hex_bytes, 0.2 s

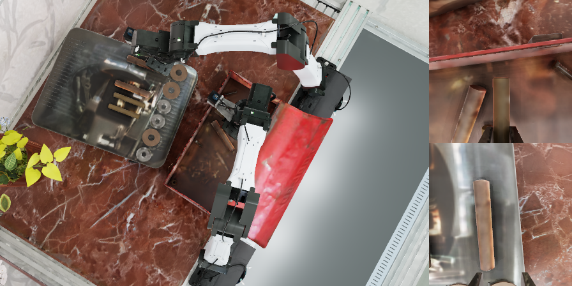R -163 1132 370, -36 92 18, 42 -1 91, 33. L 38 1232 214, -35 91 22, 60 4 80, 14. Camera 1292, 0 99 11, 100 0 0

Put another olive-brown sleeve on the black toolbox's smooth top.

7568597A07E27EB84AA6384977C71980F7FB7E3FFF
